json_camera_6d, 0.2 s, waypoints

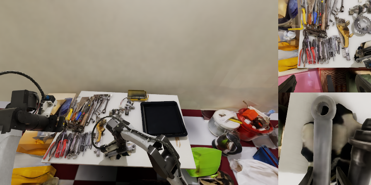R -114 352 814, -15 74 65, -33 -66 67, 35. L -383 143 606, -2 28 96, 100 5 0, 93. Camera 858, 4 -70 -71
{"right": {"position": [-0.114, 0.352, 0.814], "rotation": [-0.932, 0.118, -0.342, -0.331, -0.660, 0.675], "gripper": 0.035}, "left": {"position": [-0.383, 0.143, 0.606], "rotation": [0.052, -0.957, 0.285, 0.998, 0.055, 0.002], "gripper": 0.093}}

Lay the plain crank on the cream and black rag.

{"right": {"position": [-0.114, 0.345, 0.810], "rotation": [-0.932, 0.115, -0.345, -0.330, -0.665, 0.670], "gripper": 0.035}, "left": {"position": [-0.383, 0.143, 0.606], "rotation": [0.052, -0.957, 0.284, 0.999, 0.055, 0.001], "gripper": 0.093}}
